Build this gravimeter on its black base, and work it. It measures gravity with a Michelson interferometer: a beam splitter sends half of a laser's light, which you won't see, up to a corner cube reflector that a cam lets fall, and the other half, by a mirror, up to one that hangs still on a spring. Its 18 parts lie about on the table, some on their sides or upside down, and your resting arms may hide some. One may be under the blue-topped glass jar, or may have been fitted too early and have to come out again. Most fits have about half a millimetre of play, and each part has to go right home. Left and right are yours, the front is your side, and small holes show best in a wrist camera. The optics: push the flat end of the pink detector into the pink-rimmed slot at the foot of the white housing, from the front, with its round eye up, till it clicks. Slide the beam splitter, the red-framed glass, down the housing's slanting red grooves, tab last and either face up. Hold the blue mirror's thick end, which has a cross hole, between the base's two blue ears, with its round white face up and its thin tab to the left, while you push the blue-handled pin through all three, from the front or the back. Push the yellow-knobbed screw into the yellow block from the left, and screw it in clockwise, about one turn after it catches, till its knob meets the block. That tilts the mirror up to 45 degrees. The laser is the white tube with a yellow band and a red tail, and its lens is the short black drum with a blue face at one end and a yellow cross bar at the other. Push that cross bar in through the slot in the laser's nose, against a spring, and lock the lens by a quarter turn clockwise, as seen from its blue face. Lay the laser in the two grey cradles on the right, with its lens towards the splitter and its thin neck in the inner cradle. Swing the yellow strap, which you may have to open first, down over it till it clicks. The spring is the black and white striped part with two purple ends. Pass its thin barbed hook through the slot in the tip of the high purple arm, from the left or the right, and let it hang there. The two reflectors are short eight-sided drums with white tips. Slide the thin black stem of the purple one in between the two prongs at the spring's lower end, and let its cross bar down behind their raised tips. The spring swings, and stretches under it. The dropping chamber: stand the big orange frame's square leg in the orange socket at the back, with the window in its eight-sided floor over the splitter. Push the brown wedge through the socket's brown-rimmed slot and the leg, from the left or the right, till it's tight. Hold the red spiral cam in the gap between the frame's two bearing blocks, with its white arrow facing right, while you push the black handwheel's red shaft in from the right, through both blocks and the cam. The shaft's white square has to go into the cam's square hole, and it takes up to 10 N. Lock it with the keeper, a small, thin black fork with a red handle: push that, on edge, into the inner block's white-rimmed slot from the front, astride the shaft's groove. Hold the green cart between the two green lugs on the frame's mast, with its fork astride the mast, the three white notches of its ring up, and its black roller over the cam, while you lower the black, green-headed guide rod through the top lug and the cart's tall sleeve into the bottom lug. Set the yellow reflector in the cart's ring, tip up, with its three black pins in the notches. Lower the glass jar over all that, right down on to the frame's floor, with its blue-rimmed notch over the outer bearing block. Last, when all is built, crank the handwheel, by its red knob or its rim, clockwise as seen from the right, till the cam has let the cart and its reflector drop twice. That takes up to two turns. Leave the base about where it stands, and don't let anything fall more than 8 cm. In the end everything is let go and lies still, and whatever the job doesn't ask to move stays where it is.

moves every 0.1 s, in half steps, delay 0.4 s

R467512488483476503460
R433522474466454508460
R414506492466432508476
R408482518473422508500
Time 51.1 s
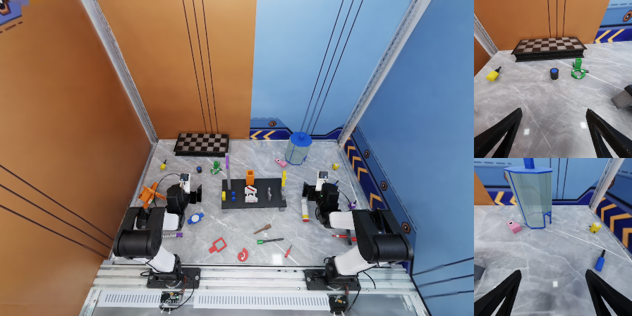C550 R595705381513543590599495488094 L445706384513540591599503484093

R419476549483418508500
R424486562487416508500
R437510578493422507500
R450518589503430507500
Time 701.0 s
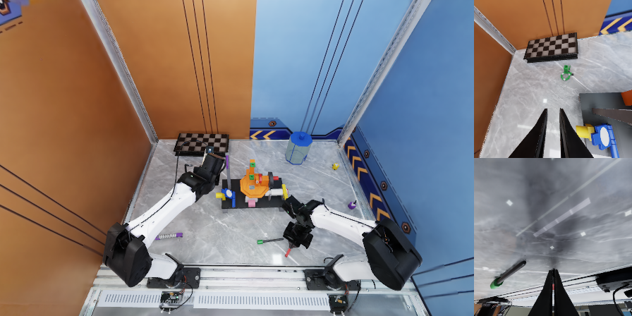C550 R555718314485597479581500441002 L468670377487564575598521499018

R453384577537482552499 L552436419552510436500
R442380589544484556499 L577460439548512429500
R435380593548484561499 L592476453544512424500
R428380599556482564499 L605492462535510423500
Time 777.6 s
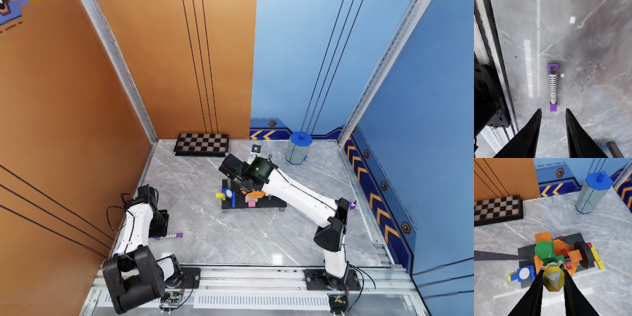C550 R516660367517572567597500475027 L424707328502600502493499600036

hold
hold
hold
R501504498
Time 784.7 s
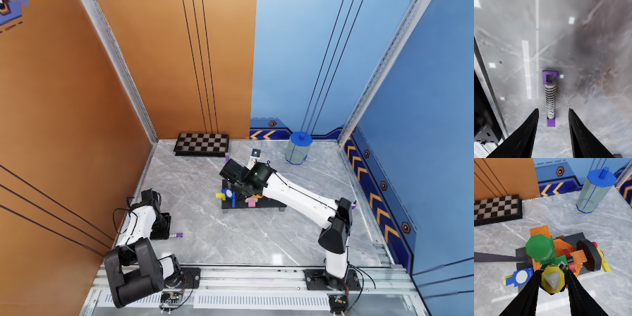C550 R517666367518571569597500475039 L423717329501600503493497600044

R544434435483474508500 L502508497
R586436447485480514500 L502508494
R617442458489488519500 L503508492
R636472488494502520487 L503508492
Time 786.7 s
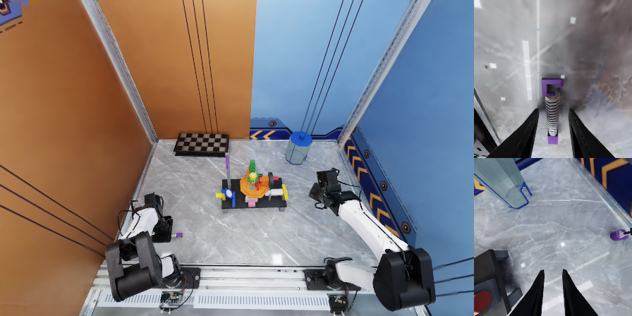C550 R594696363523578558587511451026 L423722328501600501494499600044

R618464490542506456500
R598472477531508461500
R582480468522510467500
R550470490518504476500
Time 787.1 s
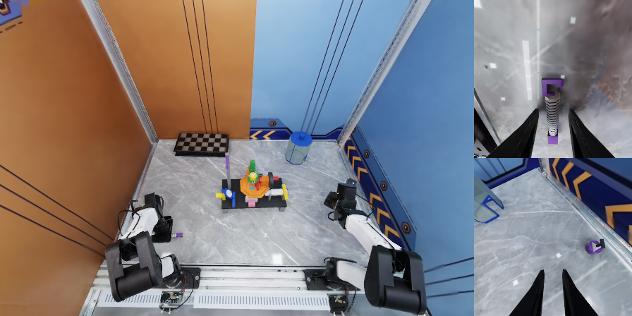C550 R616706360536568564583508445026 L423722328501600501494499600044

R527462511517498482500
R512454525517494485500
R508458524517496490500
R505464521514496490500
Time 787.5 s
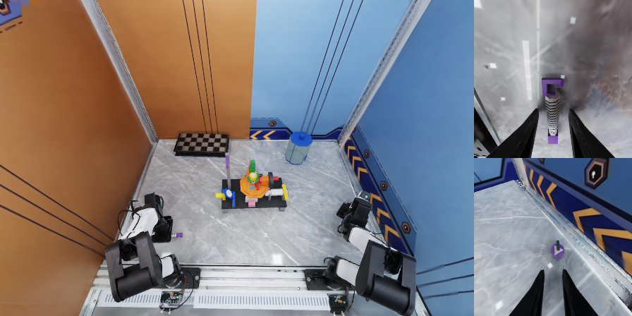C550 R631711350550559563578500438026 L423722328501600501494499600044

R504466519513496492500
R506470516512498493500
R504478512509500494500
R503482509507500497500
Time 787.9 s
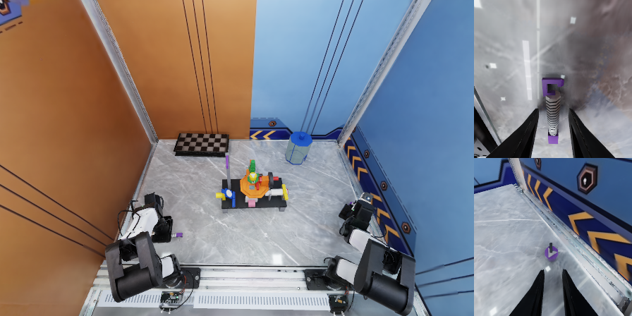C550 R633710350552556565578499438026 L423722328501600501494499600044

R502488504
R501492503
R502494501
hold
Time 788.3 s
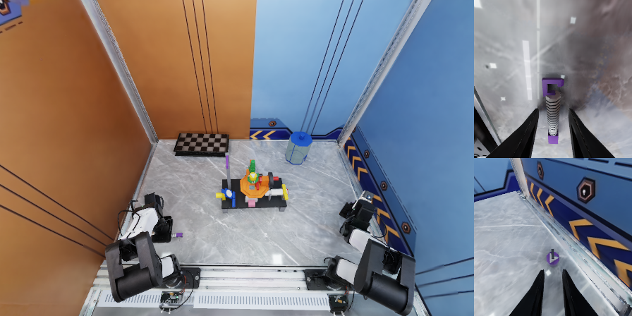C550 R634707352553552567579499439026 L423722328501600501494499600044

hold
hold
L502500501500500500460
L502500501500500500460
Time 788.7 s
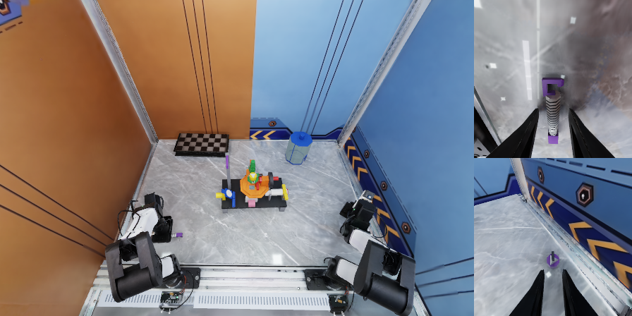C550 R634706352553550568579499439026 L423722328501600501494499600044

L500500500500500500478
L500500500500500500486
L500500500500500500486
L500500500500500500486
hold
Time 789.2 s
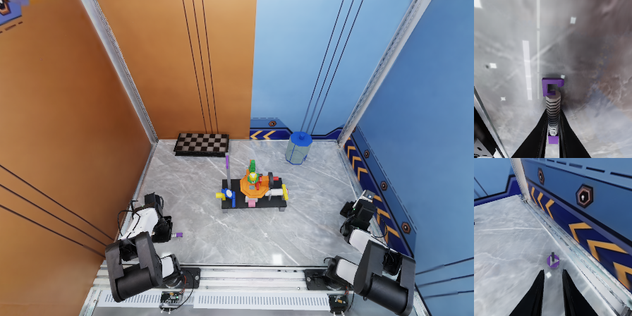C550 R634706352553550568579499439026 L423722328501600501494499600015

hold
hold
hold
L500474500
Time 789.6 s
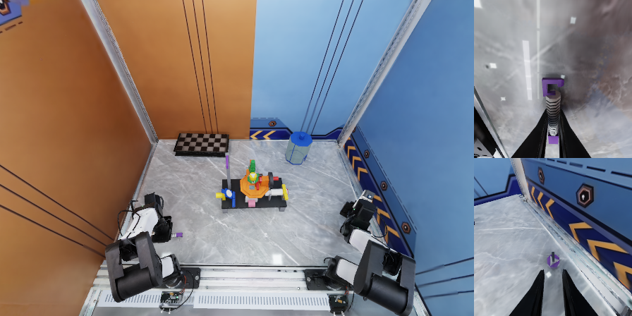C550 R634706352553550568579499439026 L423722328501600501494499600015

L500446500
L485430514502502508490
L472428531503502517490
L456444555504508529490
L446456572506514538490
L450458599512524547490
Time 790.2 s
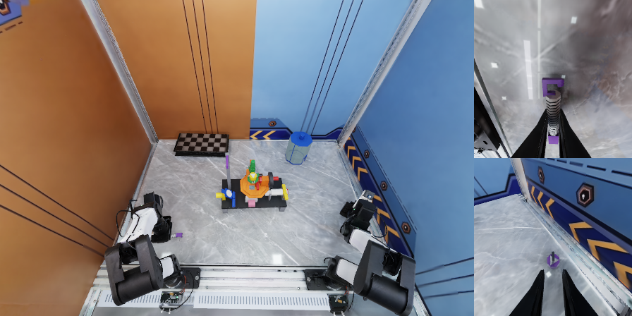C550 R634706352553551568579499439026 L423719328501600501493499600015

L456454620519532551490
L474446632526540554490
L486440635531544555490
L506434627534546554490
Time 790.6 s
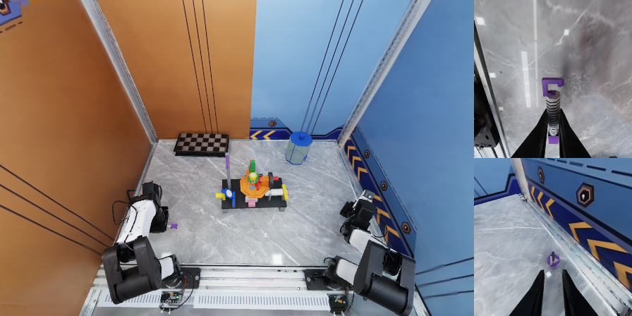C550 R634706352553551568579499439026 L418710336488599505499495600015

L518430623536546553490
L535422616539546550490
L548416612541546550490
L560408601545546547490
